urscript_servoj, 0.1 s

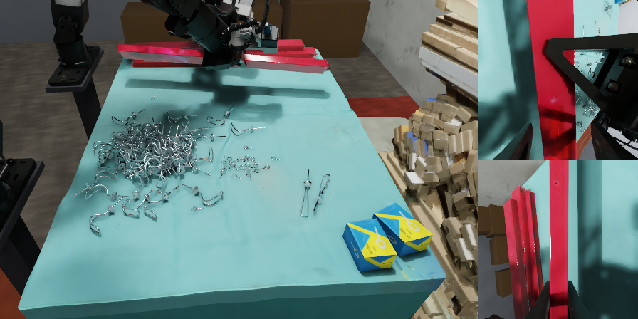R joints 39 111 67 0 -4 62, 388 97 72, 52 51 -69, -16 -74 -66, 15. L joints 4 100 62 -48 47 9, 317 131 88, 10 -73 -68, -15 -69 71, 60. Camera 331 -604 391, 6 76 -64, 100 -7 0
servoj([0.6779, 1.9383, 1.1752, -0.0015, -0.0712, 1.0784]) # right
rq_move(215) # right
servoj([0.0739, 1.7475, 1.0851, -0.8447, 0.8203, 0.1524]) # left
rq_move(93) # left

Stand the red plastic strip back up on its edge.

servoj([0.6759, 1.9362, 1.1836, 0.0326, -0.0743, 1.0953]) # right
rq_move(255) # right
servoj([0.1113, 1.7464, 1.1333, -0.9289, 0.8120, 0.1993]) # left
rq_move(91) # left
